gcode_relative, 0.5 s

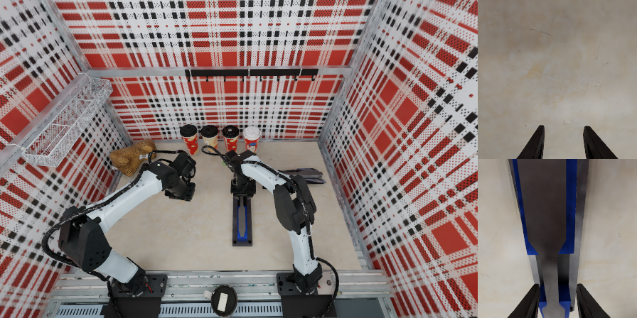R 320 -86 86, -3 -1 -100, -4 -100 1, 37. L 297 150 148, 27 -2 -96, -17 -98 -2, 38. Camera -131 -67 883, 64 0 -76, -1 -100 -1

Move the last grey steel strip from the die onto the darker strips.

T1 G91 G1 X0.1 Y-0.4 Z0.0 A-0.1 B-0.1 C-0.1 S38.1
T2 G91 G1 X0.4 Y0.1 Z0.1 A-0.2 B-0.1 C0.0 S38.3
